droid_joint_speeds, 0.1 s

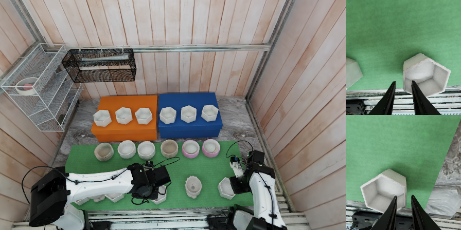R joints -22 57 32 -58 -5 -32, 146 -348 48, 15 5 -99, 15 -99 -2, 30. L joints -67 94 60 -53 -8 -62, 134 49 53, 15 1 -99, -10 -99 -3, 30. Camera -120 -64 885, 64 -1 -77, -3 -100 -1

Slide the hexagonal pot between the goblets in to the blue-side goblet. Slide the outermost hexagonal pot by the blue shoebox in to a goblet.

[0.04, 0.11, -0.08, 0.16, -0.01, 0.01, 0.67, 0.03, 0.05, -0.07, 0.14, 0.00, 0.02, 0.67]
